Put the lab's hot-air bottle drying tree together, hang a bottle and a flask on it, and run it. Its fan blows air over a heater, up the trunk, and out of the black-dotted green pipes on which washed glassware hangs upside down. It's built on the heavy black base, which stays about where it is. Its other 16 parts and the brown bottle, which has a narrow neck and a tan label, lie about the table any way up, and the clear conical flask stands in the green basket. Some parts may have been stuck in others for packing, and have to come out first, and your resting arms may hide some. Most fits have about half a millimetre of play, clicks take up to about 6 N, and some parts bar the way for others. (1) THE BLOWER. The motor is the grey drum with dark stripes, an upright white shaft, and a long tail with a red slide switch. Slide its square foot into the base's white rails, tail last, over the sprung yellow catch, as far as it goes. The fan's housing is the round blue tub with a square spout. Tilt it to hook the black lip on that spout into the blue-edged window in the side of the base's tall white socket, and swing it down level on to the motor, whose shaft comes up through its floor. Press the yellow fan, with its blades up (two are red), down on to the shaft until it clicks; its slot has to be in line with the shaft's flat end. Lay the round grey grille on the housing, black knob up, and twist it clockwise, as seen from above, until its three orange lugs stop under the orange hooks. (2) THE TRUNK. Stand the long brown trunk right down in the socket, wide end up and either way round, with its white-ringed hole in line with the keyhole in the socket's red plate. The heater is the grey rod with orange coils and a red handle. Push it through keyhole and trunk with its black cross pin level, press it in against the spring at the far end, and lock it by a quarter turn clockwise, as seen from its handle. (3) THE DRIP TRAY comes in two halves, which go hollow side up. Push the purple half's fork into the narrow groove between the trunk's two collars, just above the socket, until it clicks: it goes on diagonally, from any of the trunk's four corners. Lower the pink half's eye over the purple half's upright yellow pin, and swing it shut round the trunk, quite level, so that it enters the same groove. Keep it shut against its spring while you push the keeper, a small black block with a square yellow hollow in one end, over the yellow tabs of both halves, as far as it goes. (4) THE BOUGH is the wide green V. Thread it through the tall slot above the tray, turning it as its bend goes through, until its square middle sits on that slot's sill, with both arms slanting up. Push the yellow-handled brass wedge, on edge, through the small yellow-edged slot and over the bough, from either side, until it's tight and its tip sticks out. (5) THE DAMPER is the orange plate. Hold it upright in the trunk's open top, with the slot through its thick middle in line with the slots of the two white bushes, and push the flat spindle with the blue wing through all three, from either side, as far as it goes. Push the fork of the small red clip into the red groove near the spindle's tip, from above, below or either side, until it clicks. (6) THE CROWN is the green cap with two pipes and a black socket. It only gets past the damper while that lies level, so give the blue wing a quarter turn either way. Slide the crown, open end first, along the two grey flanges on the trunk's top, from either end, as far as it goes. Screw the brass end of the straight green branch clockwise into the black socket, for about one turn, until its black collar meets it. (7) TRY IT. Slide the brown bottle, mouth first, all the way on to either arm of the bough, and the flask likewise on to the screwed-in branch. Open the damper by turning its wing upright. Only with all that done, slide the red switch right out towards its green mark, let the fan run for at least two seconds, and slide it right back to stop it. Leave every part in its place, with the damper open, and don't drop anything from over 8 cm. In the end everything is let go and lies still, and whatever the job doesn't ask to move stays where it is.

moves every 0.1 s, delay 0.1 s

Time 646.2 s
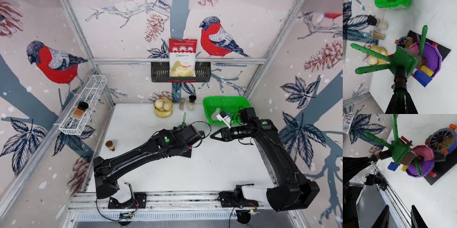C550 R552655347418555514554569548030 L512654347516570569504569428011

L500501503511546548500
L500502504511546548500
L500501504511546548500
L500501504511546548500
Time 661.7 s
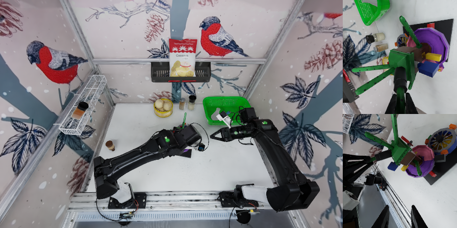C550 R552655347418555514554569548030 L512655349516570569472570435011

hold
hold
L499500500500499500524
L499500500500499500524
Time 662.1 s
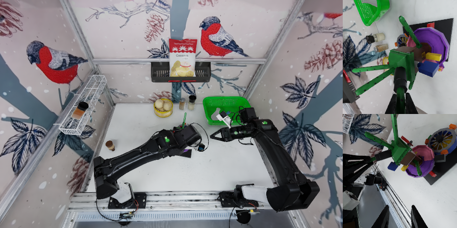C550 R552655347418555514554569548030 L512655349516570570471571435019

L500500500500499499516
hold
L501501499
L502500499
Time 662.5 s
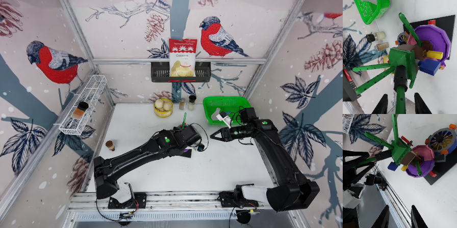C550 R552655347418555514554569548030 L511655349515570570471571436034

R506505513499503495506 L501495494498498496500
R512511526499505491507 L500490490498496494500
R517515538498507487500 L499485485497495492500
R514513531499506489500 L500484488498496493500
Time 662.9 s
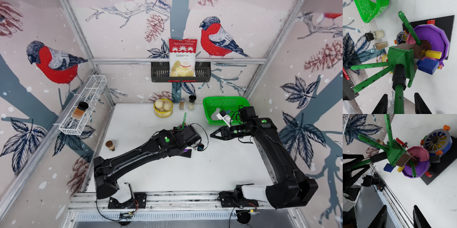C550 R555658353422560516560566545036 L511654348514570570475570434034

R515513530500506488506 L499480484499497494500
R517513532500507487506 L496478480499497496500
R520514540501508485500 L495474476499498496500
R517513533500507488500 L494480481500498497500
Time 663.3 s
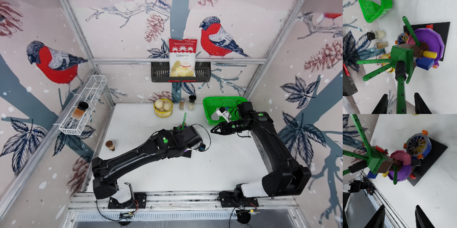C550 R559662362430569520570558541042 L511648343517570569480571433034

R518515532500507488506 L491482481499498498500
R519514535500508487506 L489482479498498498500
R522515542501509486500 L490476475498498497500
R517513534501508489500 L491481481499498497500
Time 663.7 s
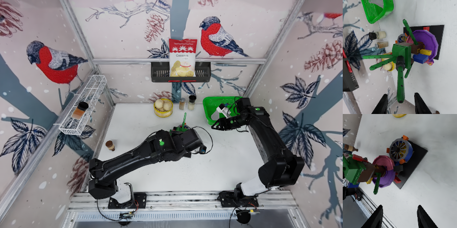C550 R564666372441577524579549537047 L509642337519571568482571432034

R519514533501508489505 L489489483497497495512
R520513536502509488505 L486496484495496493512
R523514544502510486500 L485494481493496489506
R518512535502509489500 L489496483494497490500
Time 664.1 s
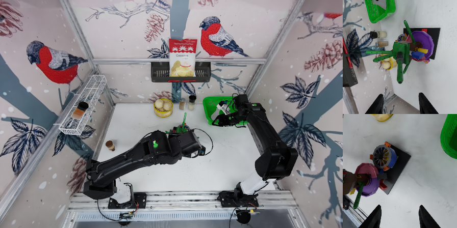C550 R569671381451583528586540532052 L506639332521571567489570430046

R519513535502509489500 L492499482492497489510
R521512536503510489500 L495504482491498489510
R523513544504511487500 L495506480489498488506
R519512536503509490500 L497504483491498489500
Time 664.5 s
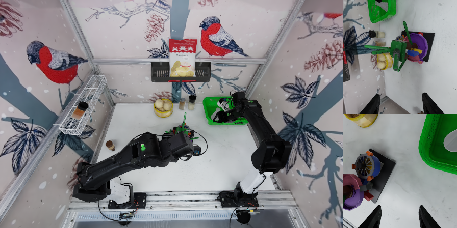C550 R575676392464587533592528526052 L502639328527573563501566424055

R519513536503510490500 L500503483490498488510
R520512539504510489500 L502506483489497487510
R523513546505512488500 L503508481488497486506
R518511537504510491500 L505505484491498488500
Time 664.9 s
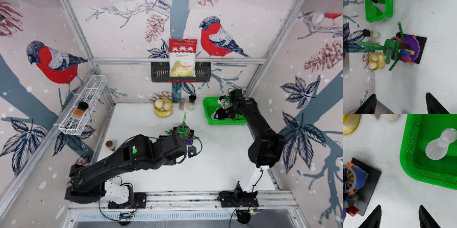C550 R580680402475589537596518519052 L500640324532575558510558419065

R518513536504510491500 L508506484490497486510
R519512538505510491500 L511510484488496484510
R518510539506510491500 L512512485487496485505
R518513540506510491500 L517516484485495483510
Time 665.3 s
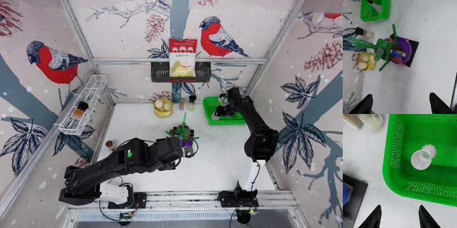C550 R583683411484590541598511514052 L499644320536576553518550415075

R519514539506510492500 L523519483483494480510
R519514541507510492500 L529528484481493479512
R518514541507510493500 L534530486481492478507
R515511532506509494500 L532520489485494481500
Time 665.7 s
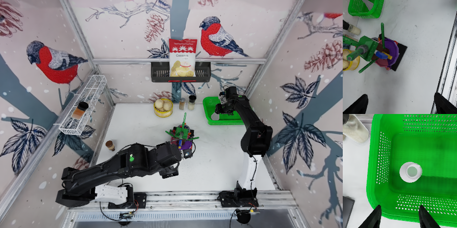C550 R588688421494589546600503507052 L504656316544579543532531410090

R511505522504507496500 L533519491486494481500
R508501513503505498500 L534519493486494481500
R506498510503504499500 L532522494487494482500
R505500508502504499500 L532524496486494482500
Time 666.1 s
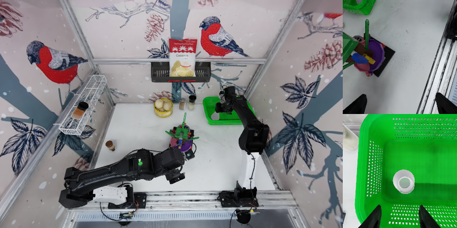C550 R589689424497588547600501505052 L510666314550579536541515410090

R504501507502503499500 L533525498486493480500
R504501507502503499500 L530522499487493481500
R503502507502502499500 L530522498487493479500
R502502505 L530520498487493478500
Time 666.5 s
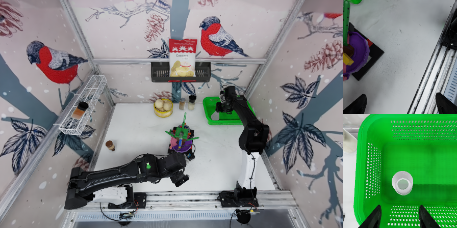C550 R590689425498587549600500503052 L515677314555578531549500413090

R501502503 L527517498488494480500
L524512498489495479500
L523506499490496479500
L520506498491496481500
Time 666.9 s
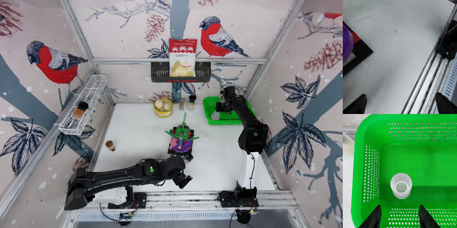C550 R590689426499587549600500502052 L518687313562573527555484418090

L518501498492497482500
L517494498495499486500
L514493499495499486500
L512494498496499487500
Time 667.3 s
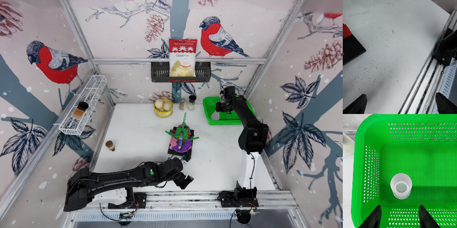C550 R590689426499587549600500502052 L521690313569568525556473421090

L509499498495499488500
L508500497495499488500
L509498498495499487500
L510497497495500487500
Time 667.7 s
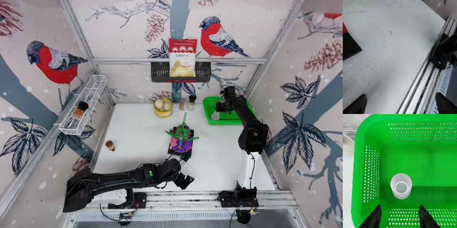C550 R590689426499587549600500502052 L521694312572565524556465425090

L510493498497501489500
L510490498498501491500
L509489499499501493500
L507491499500501495500
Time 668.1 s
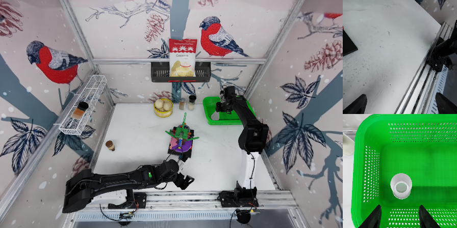C550 R590689426499587549600500502052 L522694312576561523555460427090

L506493499500502496500
L505493498500502496500
L505494498500502497500
L503496499
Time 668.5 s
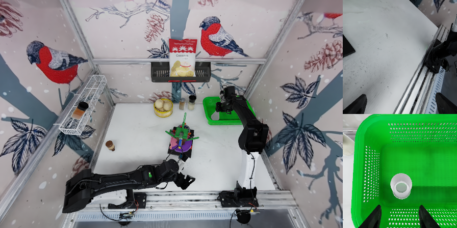C550 R590689426499587549600500502052 L523693312578559522553458426090

L502498500
hold
hold
hold
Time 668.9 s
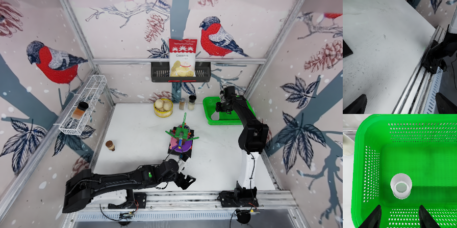C550 R590689426499587549600500502052 L523692312578558521552457426090

hold
R500508504
R501516509
R501523513
R501526514
R502522513
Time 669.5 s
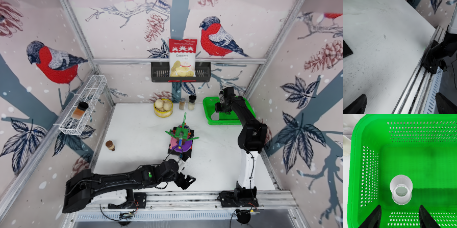C550 R590696428499588548600500502052 L523692312578558521552457426090

R502514512
R502509512
R502507511
R501505509
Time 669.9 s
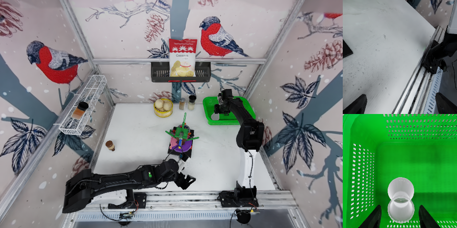C550 R591700430499588548600500502052 L523692312578558521552457426090

R501504509
R501504509
R501506510
R501506509
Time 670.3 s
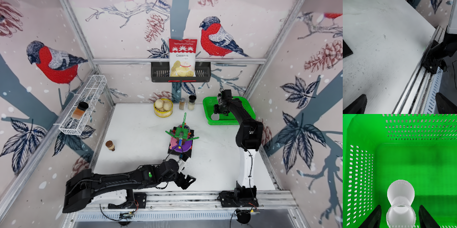C550 R591701431499588548600500502052 L523692312578558521552457426090

R501503507
R501500506
R501498506
R502498505
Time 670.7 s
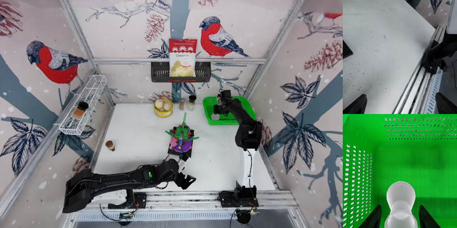C550 R590702432499588548600500502052 L523692312578558521552458426090

R501498505
R501500504
R501500503
hold
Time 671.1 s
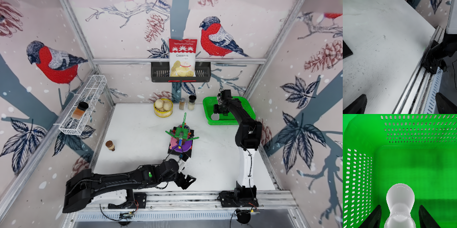C550 R591702433500587549600500502052 L523692312578558521552458426090

hold
hold
hold
R500500499500500500460
R500500499500500500460
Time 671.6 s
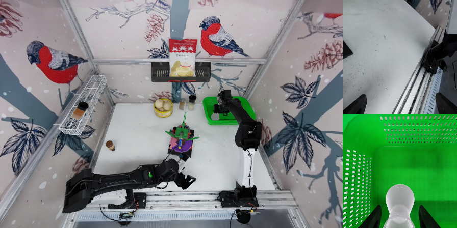C550 R591702433500587549600499502033 L523692312578558521552458426090

R500500499499500500467
R500500499499500500475
R500500499499500500475
R500500499499500500475
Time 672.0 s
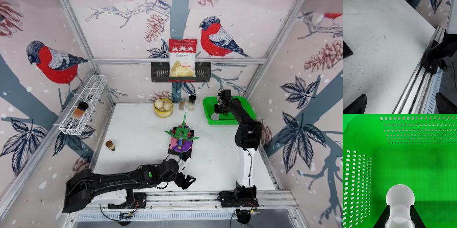C550 R591702433500587549600500502027 L523692312578558521552458426090

hold
hold
hold
hold
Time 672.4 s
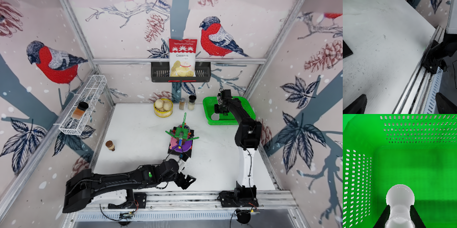C550 R591702433500587549600500502027 L523692312578558521552458426090

hold
hold
R500489500502500500490
R500478499
R500464499507500500490
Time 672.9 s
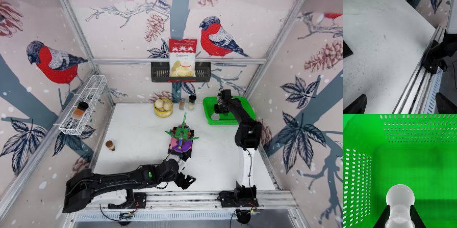C550 R591702432500588548600500502027 L523692312578558521552458426090

R500452499511500500490
R500445494514500500490
R500434493517500500490
R500425491519500501490
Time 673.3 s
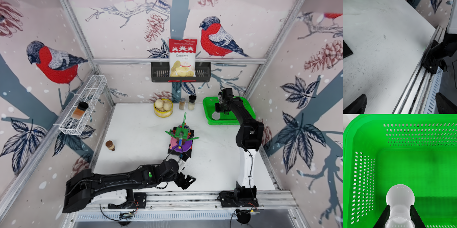C550 R591691431499584554600500502027 L523692312578558521552458426090

R500423490520500501490
R497430482516500502490
R495436475513500504490
R490453466506499507490
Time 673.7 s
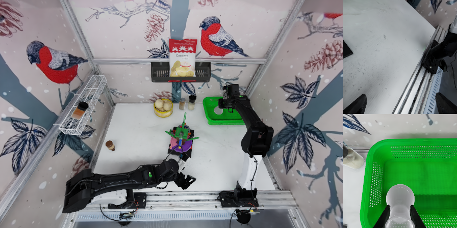C550 R591675427499577564600500502027 L523692312578558521552458426090

R485468458500498511490
R482481452494497514490
R485489463494498511490
R485494461493499512490
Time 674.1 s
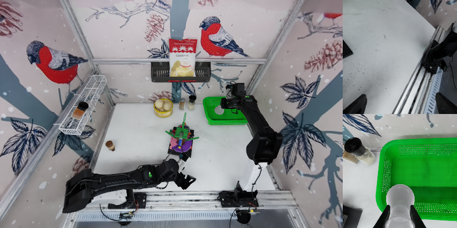C550 R587668416491578562600508505027 L523692312578558521552458426090

R484496457492499513490
R482497449490498514490
R485492459493499512490
R485493459493499512490
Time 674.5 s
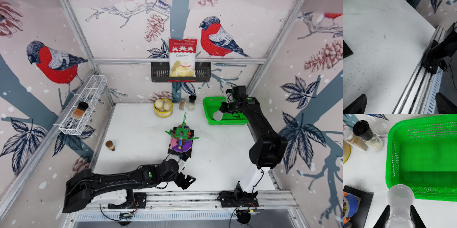C550 R584669405482583554598518505027 L523692312578558521552458426090

R484499456491499513490
R482505449488499514490
R485502460491499512490
R485502460491499512490
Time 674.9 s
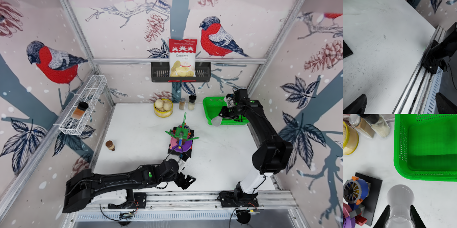C550 R580672393473586544596529504027 L523692312578558521552458426090

R484505459490499513490
R482510451487499514490
R485504461490500511490
R485505462490500512490
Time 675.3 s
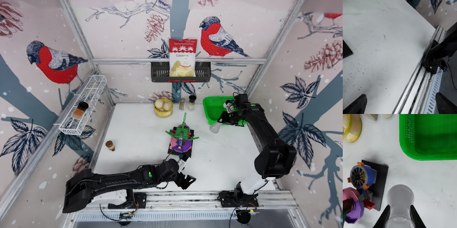C550 R577676383464587534593537501027 L523692312578558521552458426090

R483508460490500512490
R481514452487499514490
R480515450485499514490
R479515452485499515490
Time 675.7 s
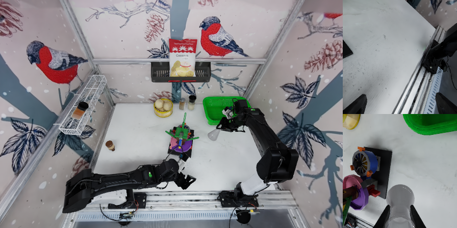C550 R573681373457587524589545497027 L523692312578558521552458426090

R478515452485499515490
R477517451485499515490
R477515451485499516490
R477515452485499516490
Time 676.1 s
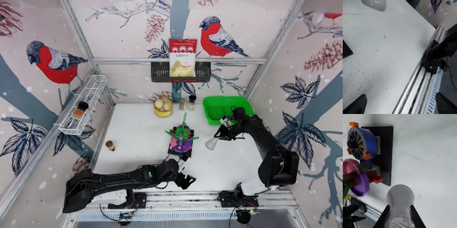C550 R568689360446584509583554489027 L523692312578558521552458426090

R475514453484499516490
R474513453484499516490
R473511454485499515490
R471508455485499516490
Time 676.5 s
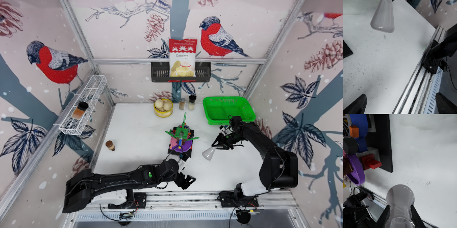C550 R563697347437578495577561481027 L523692312578558521552458426090

R472504458486499515490
R474502462487499515490
R480499471490500512490
R481495475491500511490
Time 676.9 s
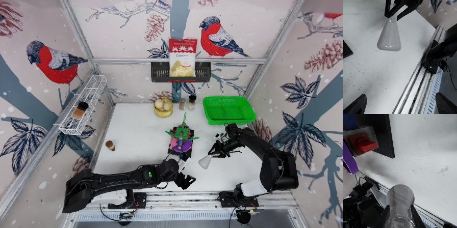C550 R558700339431571486572565475027 L523692312578558521552458426090

R481492477491500510490
R482492477491500509490
R484492477491500508490
R486493478492500508490
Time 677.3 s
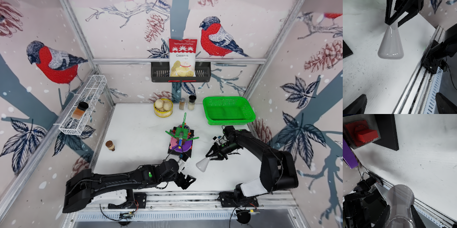C550 R554699336428567482569567473027 L523692312578558521552458426090

R487493479492500507490
R488493479492500507490
R489493480492501507490
R490493480493501507490
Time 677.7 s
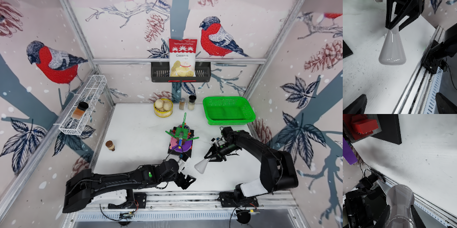C550 R551699334426564479567568471027 L523692312578558521552458426090

R492493482494501506490
R493493485495501505490
R494493487495501505490
R495494487495500504490
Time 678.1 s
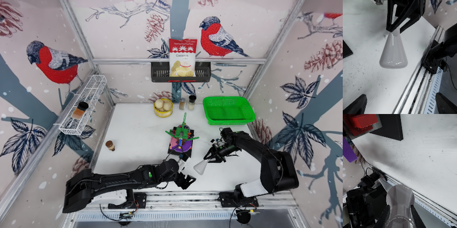C550 R550699333425562479566569470027 L523692312578558521552458426090

R495494486495500504490
R495494486495500504490
R497495487496500503490
R498496491496501502490
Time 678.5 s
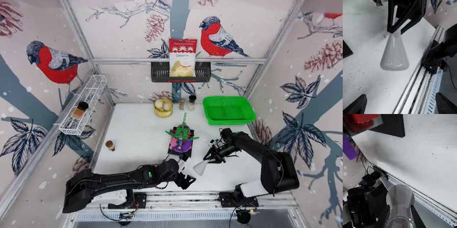C550 R549698331423560478564570469027 L523692312578558521552458426090

R499498495
R500500497
hold
hold
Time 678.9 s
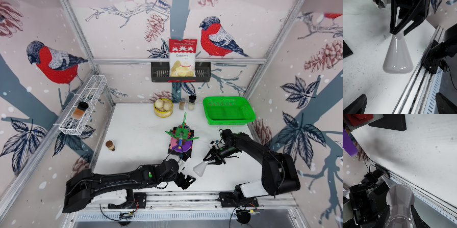C550 R549697330422559477563570467027 L523692312578558521552458426090

hold
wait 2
L507505503
L515511506
L522513508
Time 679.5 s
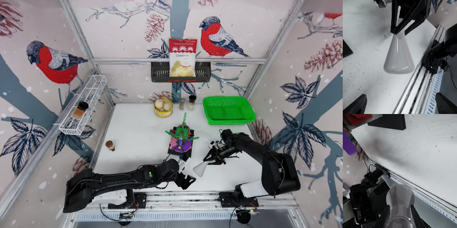C550 R549697330422558476563570466027 L524695312577561521553458426090

L526509510
L521498509502500495500
L521495509502500494500
L520496508502500494500
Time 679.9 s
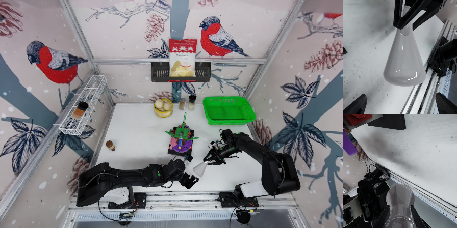C550 R549697330422558476563570466027 L530700314576562521554459427090

L520500507502500495500
L514499505501500496500
L513497504502500496500
L513495504502501496500
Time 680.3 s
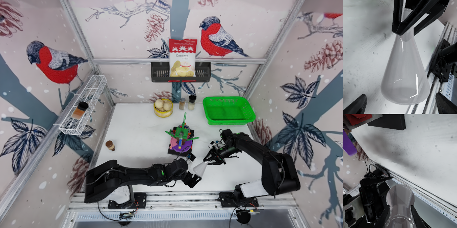C550 R549697330422558476563570466027 L534702316576561521554458427090

L513497504501501496500
L512500503501501497500
L511500503501500497500
L511499503501500497500
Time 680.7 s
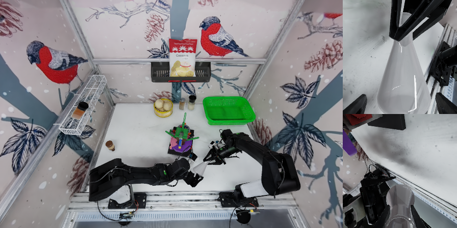C550 R549697330422558476563570466027 L536704316576561521553458427090

L510498502501500497500
L508496501501501497500
L506496500
L505496500
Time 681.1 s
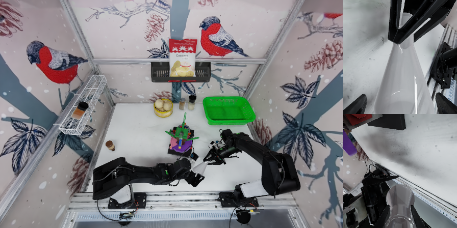C550 R549697330422558476563570466027 L538704317577560521553458426090

L504496500
L504497500
L504496500
L503497500
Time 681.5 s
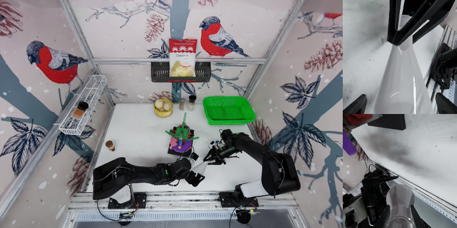C550 R549697330422559476563570466027 L538704317577560521553458426090

L502498499
hold
hold
hold
